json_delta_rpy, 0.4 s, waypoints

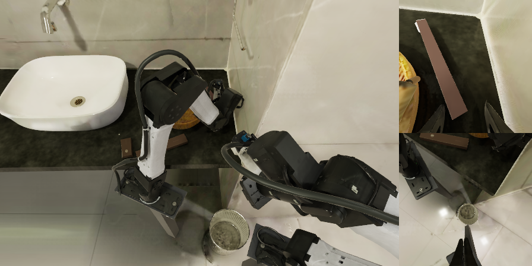R 80 -33 214, 27 45 -85, 86 -50 0, 0. L 435 161 29, 78 28 -55, 40 -91 11, 46. Camera -146 -15 705, 51 24 -83, 41 -91 0

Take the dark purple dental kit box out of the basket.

{"right": {"position": {"x": 0.0, "y": -0.2, "z": 0.0}}, "left": {"position": {"x": 2.6, "y": 8.3, "z": -4.0}, "rotation": {"roll": 0.1, "pitch": 0.3, "yaw": 1.0}}}
